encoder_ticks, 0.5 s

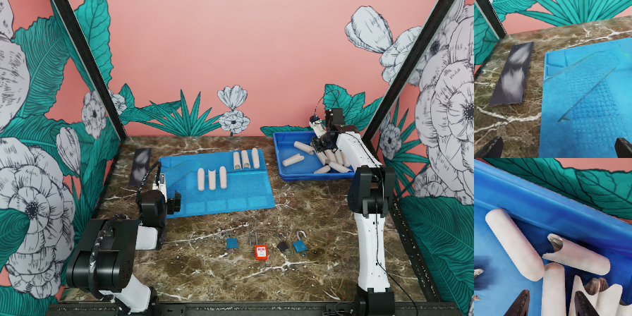R joints 1 146 133 -43 1 -21, 627 -298 76, 55 -1 -83, 31 -93 22, 38. L joints -1 92 22 44 -10 7, 384 329 81, 89 17 -43, 9 -98 -19, 96. Camera -119 64 891, 64 -1 -77, -1 -100 1
2057,3713,3564,1559,2063,1804,38,2034,3090,2297,2548,1929,2131,96

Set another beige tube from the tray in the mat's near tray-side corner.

2048,3722,3558,1562,2041,1792,39,2034,3090,2297,2548,1929,2131,96
